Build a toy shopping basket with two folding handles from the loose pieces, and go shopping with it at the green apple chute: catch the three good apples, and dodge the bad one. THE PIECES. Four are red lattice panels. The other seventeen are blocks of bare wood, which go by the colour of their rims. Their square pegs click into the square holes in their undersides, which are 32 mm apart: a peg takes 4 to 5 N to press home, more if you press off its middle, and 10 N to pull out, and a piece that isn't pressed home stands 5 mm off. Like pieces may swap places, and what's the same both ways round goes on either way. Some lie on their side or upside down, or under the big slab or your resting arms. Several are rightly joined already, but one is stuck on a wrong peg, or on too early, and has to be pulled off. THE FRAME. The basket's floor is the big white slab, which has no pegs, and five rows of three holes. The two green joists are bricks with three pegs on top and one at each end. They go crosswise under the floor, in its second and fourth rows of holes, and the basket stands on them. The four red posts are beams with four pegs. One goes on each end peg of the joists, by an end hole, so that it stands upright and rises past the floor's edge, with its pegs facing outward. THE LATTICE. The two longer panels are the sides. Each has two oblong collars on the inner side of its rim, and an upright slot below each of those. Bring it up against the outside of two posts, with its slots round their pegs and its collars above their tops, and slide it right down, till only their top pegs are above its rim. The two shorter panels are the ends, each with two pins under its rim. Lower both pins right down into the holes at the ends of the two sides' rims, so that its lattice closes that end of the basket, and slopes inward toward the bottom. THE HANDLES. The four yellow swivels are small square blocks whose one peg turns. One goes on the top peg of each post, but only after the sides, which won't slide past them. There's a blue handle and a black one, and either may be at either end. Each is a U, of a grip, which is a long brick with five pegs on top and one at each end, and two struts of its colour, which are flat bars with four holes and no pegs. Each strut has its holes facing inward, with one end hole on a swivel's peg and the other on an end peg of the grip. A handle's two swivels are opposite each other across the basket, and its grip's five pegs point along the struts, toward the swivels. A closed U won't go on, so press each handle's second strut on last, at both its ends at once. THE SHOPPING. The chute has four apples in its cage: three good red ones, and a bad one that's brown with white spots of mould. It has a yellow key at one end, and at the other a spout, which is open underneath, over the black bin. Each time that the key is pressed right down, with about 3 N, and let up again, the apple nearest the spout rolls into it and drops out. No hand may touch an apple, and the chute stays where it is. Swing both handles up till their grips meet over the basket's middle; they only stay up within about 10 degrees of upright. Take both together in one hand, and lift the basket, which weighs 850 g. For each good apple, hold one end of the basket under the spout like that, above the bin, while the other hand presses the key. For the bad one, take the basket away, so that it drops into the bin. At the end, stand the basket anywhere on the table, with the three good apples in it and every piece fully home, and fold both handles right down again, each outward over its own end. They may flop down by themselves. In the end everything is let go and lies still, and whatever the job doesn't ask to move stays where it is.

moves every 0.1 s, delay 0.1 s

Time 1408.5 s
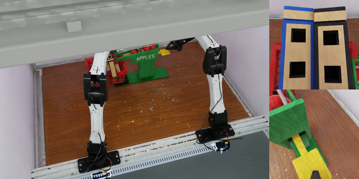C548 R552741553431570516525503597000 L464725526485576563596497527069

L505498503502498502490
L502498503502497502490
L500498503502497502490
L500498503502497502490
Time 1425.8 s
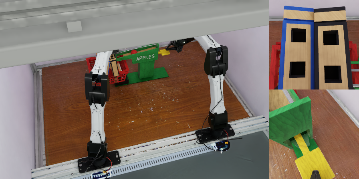C548 R552741552431571518526501596000 L466725527482575564596498529069

R500501503 L500498500
R500501503 L499498500
R500501503
R500500503 L500498500
R500500504
R500500503
R499500504
R499500504 L500498500
R499500504 L500498500
R500500504
R500500503
R500500503
R500500504
R500500504
R499500504
R499500504
R499500504
R500500504
R500500504
R499500503
R500500503
R500507503500500500500
R502514502499501499500
R502520500498501498500
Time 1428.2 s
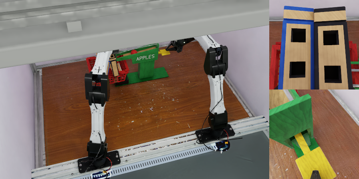C548 R552742552432571517526502596000 L466724527482575564596498529069

R503524500497501497500
R504523500498501497500
R505526499497502496500
R507530498496503496500
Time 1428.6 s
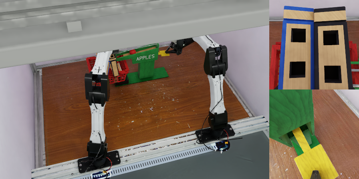C548 R552747551432571516526504596000 L466724527482575564596498529069

R508530498496503495500
R508528497495503494500
R508528497494503494500
R508528497493503494500
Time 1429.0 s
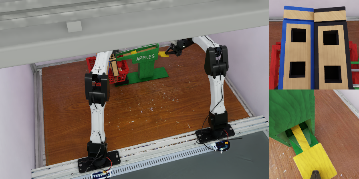C548 R552748551431570517526502597000 L466724527482575564596498529069

R508528497493503494500
R508528497493503494500
R508528497493503494500
R506520498495502495500
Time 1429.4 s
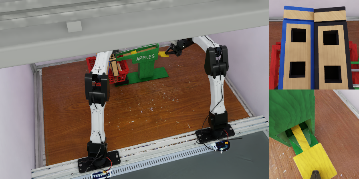C548 R552748551431570517526502597000 L466724527482575564596498529069

R505511499496502496500
R504500500497502497500
R502489502499501498500
R501483503500501499500
R500482503500500500500
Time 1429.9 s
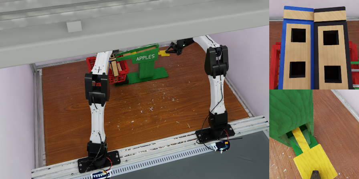C548 R552744552432571519527500596000 L466724527482575564596498529069

R500494501
hold
R500503500
R500502501
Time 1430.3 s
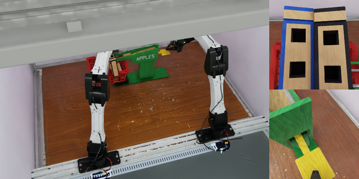C548 R552741552432571519527500596000 L466724527482575564596498529069

R500501502
R500501503
R500501503
R499501504
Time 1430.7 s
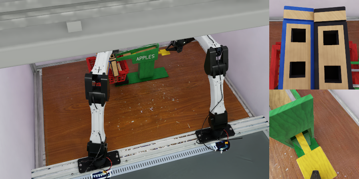C548 R552741551432571518527501596000 L466724527482575564596498529069

R499501504
R499501504
R499500504
R500500503
R500499503
R500500503
R500499503
R499499503
R500499503
R500499504
R500499503
R499499503
R499500504
R500499504
R500499504
R499499504
R499500504
R504492503 L493500498
R508485501 L487500496
R515474498 L476500493
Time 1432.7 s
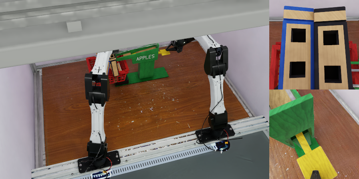C548 R552741551432571518527502596000 L466724527482575564596498529069

R521468494 L468501490
R526473482500500501540 L458502486
R526480470499499501540 L456503484
R517486470499498501540 L470503489
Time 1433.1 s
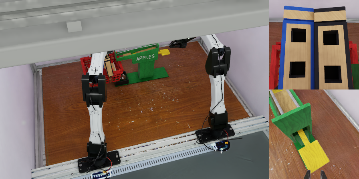C548 R558734549433572519528501596027 L456723525481574564595498531069

R513481466502498503540 L478505488498504499490
R513480464504498503540 L480507486497506498490
R513484467503498503524 L488508486497507497490
R514481470505498504509 L489512478495509496490
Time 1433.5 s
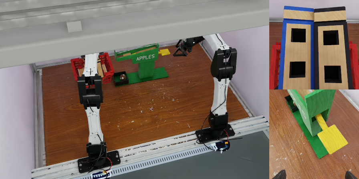C548 R563733538434574516528504596084 L445723521479574563595500532069

R513483470505498504500 L486514471493509497490
R510488475503498503500 L491514474493508497490
R507487480504498503500 L497517475493509498490
R505488484504498503500 L504521476492510497490
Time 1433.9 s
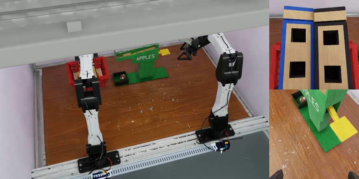C548 R568730529434573517528503596089 L439724515481576562596501529069

R506491483502498503500 L506525476491510496490
R504490488503498503500 L508522482492508495490
R502490492503498503500 L508523485493507496490
R500492494502498503500 L507523485493506496490
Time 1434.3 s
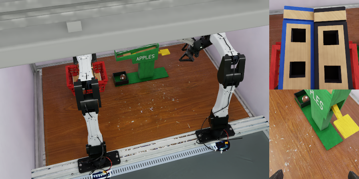C548 R569730526434573518528502596089 L439726510484578560597502523069

R500492495502499503500 L506524485494505496490
R500492495502499503500 L506522487494505496490
R500492496502499503500 L505518490495504496490
R500491496502499503500 L505517492496504496490
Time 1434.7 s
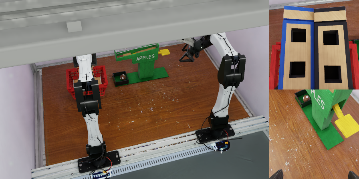C548 R569730525434573518528502596089 L440729507485580558598503521069

R500491497502499503500 L505519492497504496490
R499491497502499503500 L505521491496504495490
R499491497502499503500 L505520492496504495490
R500491497502499503500 L504517494496503495490
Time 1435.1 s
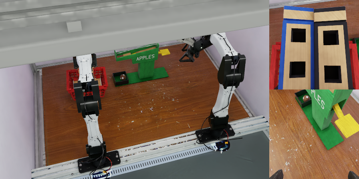C548 R569730525434573518528502596089 L440731507485580558598504520069

R500491497502499503500 L504515495497503496490
R499491497502499503500 L505513495497503496490
R499491497502499503500 L505514494496503496490
R500491497502499503500 L505514494496503495490
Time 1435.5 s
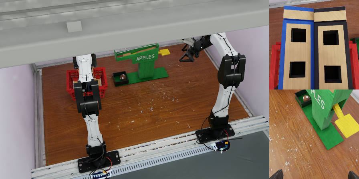C548 R569730525434573518528502596089 L439731507485580558598504520069

R500491497502499503500 L505514493496503495490
R500491497502499503500 L505514493496503495490
R499491497502499503500 L505514493496503496490
R499491497502499503500 L505514493496503496490
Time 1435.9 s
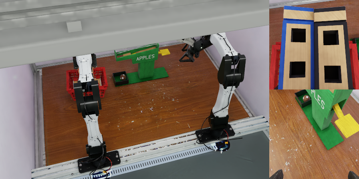C548 R569730525434573518528502596089 L439731507485580558598504520069

R500491497502499503500 L505514493496503495490
R500492497502499503500 L505514493496503495490
R500492497502499503500 L505514493496503495490
R500493497502499502500 L505514493496503496490
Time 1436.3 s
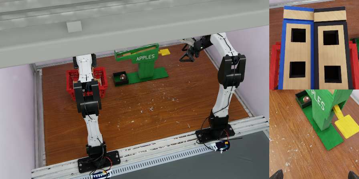C548 R569729525433572518528502596089 L439731507485580558598504520069

R499493497 L505514493496503496490
R500494497 L505514493496503495490
R500494497 L505514493496503495490
R500494497 L505514493496503495490
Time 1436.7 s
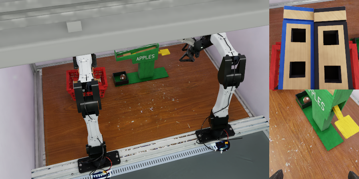C548 R569729525433572518527502596089 L439731507485580558598504520069

R500494497 L505514493496503495490
R500494497 L505514493496503496490
R500495498 L505514493496503496490
R499497498 L505514493496503496490
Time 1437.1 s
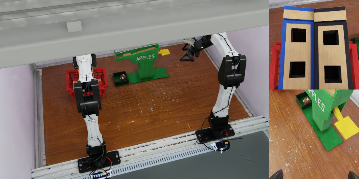C548 R569728525432571518527501596089 L439731507485580558598504520069

L505514493496503495490
L505514493496503495490
L504513494496502496490
L505511494496502496490
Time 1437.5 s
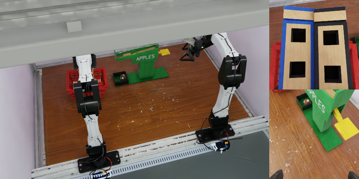C548 R569727525432571519527500596089 L439732506486580558598503519069

L504511494496502496490
L504511494496502496490
L504511494496502496490
L504516494496502496490
L504521494496502496490
L504524495497502497490
L504523496497501498490
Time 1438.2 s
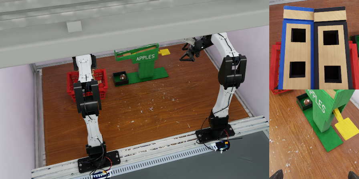C548 R569728524432571518527501596089 L440735506487582556598502519069

L503515498
L502510500
L502509501
L503511500
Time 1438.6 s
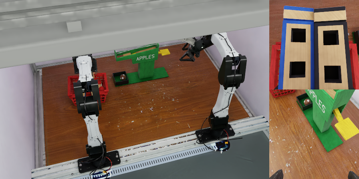C548 R569728524432571518527501596089 L440739505488583555598502519069

L503511498
L503513497
L503516498498501498490
L503517498498501498490
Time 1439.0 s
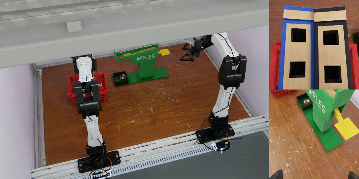C548 R569728524432571518527501596089 L440740505487581557598502519069

L503517499498501498490
L503517500497501497490
L503517500497501497490
L502517500497501497490
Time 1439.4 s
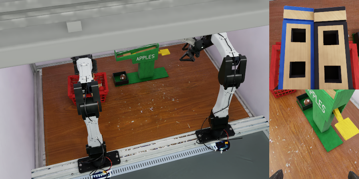C548 R569728524432571518527501596089 L440740505487581558598502519069

L502517500497501497490
L503517500497501497490
L503517500497501497490
L503517500497501498490
L503517500497501498522
L503517500497501497522
L503520497494501497515
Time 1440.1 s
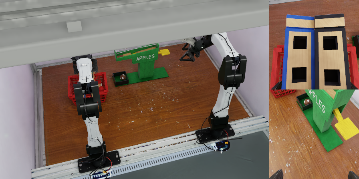C548 R569728524432571518527501596089 L439736507486577563598502519082

L505539488486501495500
L506552484480501494500
L507557482478501493500
L507558481478501493500
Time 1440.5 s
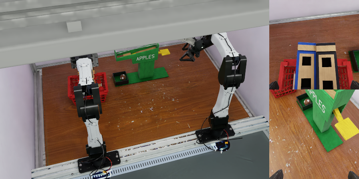C548 R569728524432571518527501596090 L439729510484569571598503519089

L507558481478501493500
L507550481478501493500
L507542480478501494500
L506527480479501494500
L506519478478501494500
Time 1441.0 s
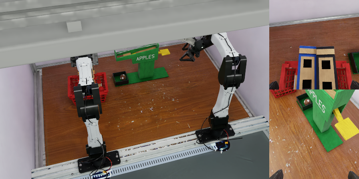C548 R569728524432571518527501596090 L439725511484567573598503519089

L506514472478500494500
L506515466477500494500
L507531454478500493500
L508542444480500493500
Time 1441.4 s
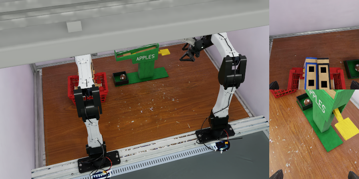C548 R569728524432571518527501596090 L439707509483561578598503519089

L508554453479501493500
L508557458480501493500
L508565462482502493500
L507573471480502492500
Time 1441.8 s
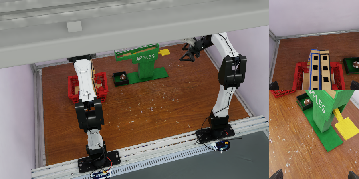C548 R569728524432571518527501596090 L439700495480555581598503521089

L508568467485502493500
L508562468489503494500
L509573463491503494460
L508567476488503494460
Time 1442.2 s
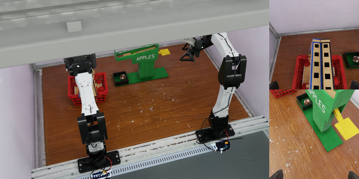C548 R569728524432571518527501596090 L440705484480550584598503522080

L509570480489503494460
L508574483490503494460
L507578485486503493460
L507578485488503494478
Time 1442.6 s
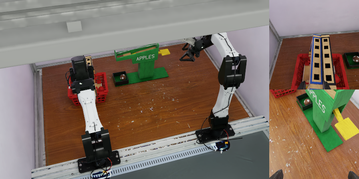C548 R569728524432571518527501596090 L442710475479540589598503522012

L507581488491503495500
L506583491487503494500
L506581491488503494500
L505578495491503495500
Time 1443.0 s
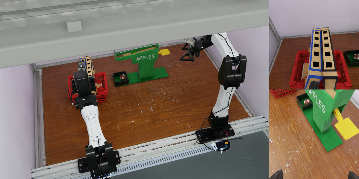C548 R569728524432571518527501596090 L443717469478531593598503522000

L505581497487503494500
L505582498486503494500
L505574499488503495500
L505575499485503494500
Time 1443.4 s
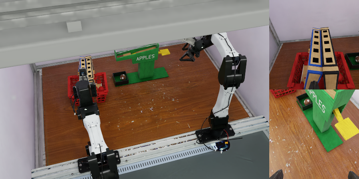C548 R569728524432571518527501596090 L444724468478521595598504522000

L505572500483502493500
L504567506483502493500
L503571508482502493500
L502572507480502492500
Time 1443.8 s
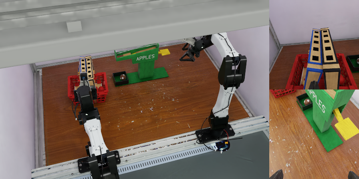C548 R569728524432571518527501596090 L444727468478515596597504522000

L503573507479502492500
L504572506479502492500
L505572504479502492500
L504573505478502491500
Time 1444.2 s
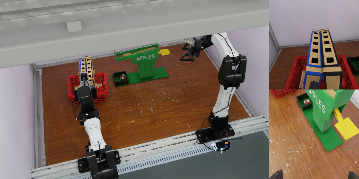C548 R569728524432571518527501596090 L444728471478513597598505521000

L503571505477502491500
L502572506477501491500
L503572506477501491500
L503570506477501491500
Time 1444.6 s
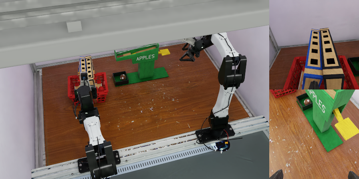C548 R569728524432571518527501596090 L443730473479513597598505521000

L503569503477501491500
L503568500477501491500
L504566498478501491500
L504565497478501492500
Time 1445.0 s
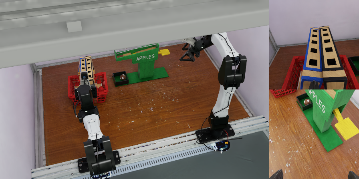C548 R569728524432571518527501596090 L443732475479514597598504521000

L504566497478501491500
L504567497477501491500
L504568497477501491500
L504568497477501491500
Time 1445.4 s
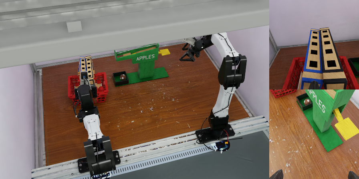C548 R569728524432571518527501596090 L443731475479513597598505521000

L504568497477501491500
L505569497477501491500
L504569497476501491500
L504563496478501492500
L504559495479501492500
L504559495479501492500
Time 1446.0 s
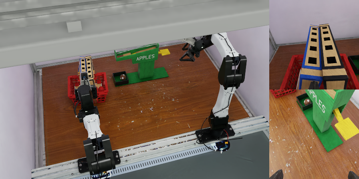C548 R569728524432571518527501596090 L443733475479516597598504520000

L504558495479501492500
L504558495480501492500
L504558495480501492500
L504558495480501492500
L504558495480501493500
L504558495480501493500
L504550495482501493500
L504544495483501494500
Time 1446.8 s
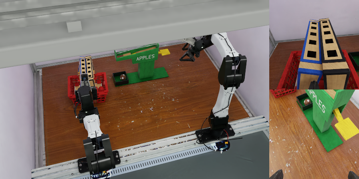C548 R569728524432571518527501596090 L443737475479519596598503520000

L504542495484501494500
L504541495485501494500
L504540495485501495500
L504540495485501495500
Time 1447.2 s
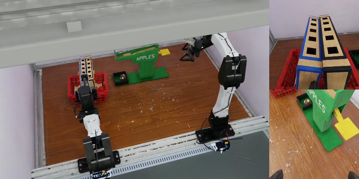C548 R569728524432571518527501596090 L443738475479521596598503520000

L504540495485501495500
L504540495485501495500
L504540495485501495500
L504537495486501495500
L503529496489501496500
L502518497492501497500
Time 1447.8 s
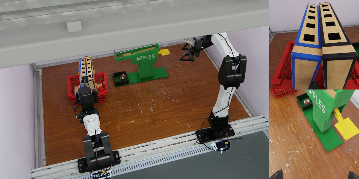C548 R569728524432571518527501596090 L443744475480528594598502520000

L502512497495500498500
L501511498495500498500
L501510498496500498500
L501510498496500498500
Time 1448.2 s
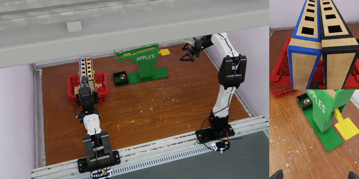C548 R569728524432571518527501596090 L443745474481530593598502520000

L501509498496500498500
L501509498496500498500
L501509498496500498500
L501509498496500499500
L501509498496500499500
L501508498496500499500
L501507498497500499500
L501507498497500499500
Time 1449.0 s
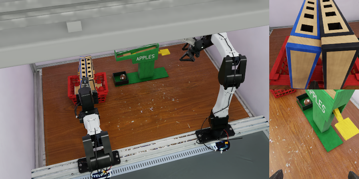C548 R569728524432571518527501596090 L444746474481532593598502520000

L501506499
L501506499
L501506499
L500505499
L500506499
L500505499
L500503499
